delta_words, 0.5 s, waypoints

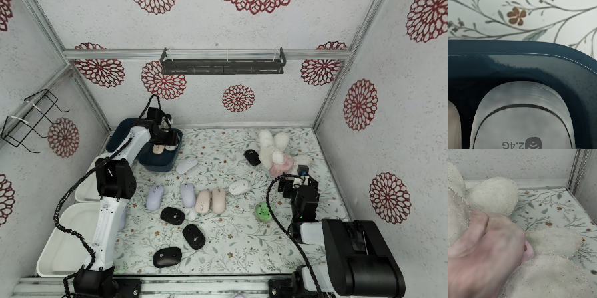R 281 673 422, 18 24 95, 98 -7 -16, 91. L -263 756 679, 24 86 45, 97 -16 -19, 59. Camera 796, 0 77 64, 100 0 0

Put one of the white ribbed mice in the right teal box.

R right 0 L down 7 near 1 tipnear 1 ccw 1 close 14
